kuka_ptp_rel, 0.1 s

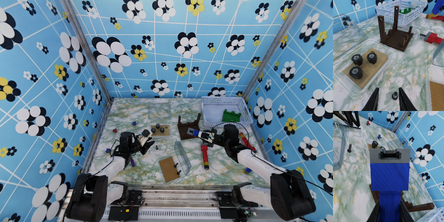R joints 14 71 31 12 -40 -54, 305 -120 167, 52 78 -35, 79 -28 54, 26. L joints -7 67 19 15 40 23, 285 163 118, 58 -70 -41, -78 -63 -2, 25. Camera -124 65 896, 64 1 -77, 1 -100 0

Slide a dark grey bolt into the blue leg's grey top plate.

R: GRIP(0.0)
L: PTP_REL {A1 -1.50, A2 1.34, A3 4.34, A4 -6.33, A5 -2.56, A6 0.10}
L: GRIP(26.0)
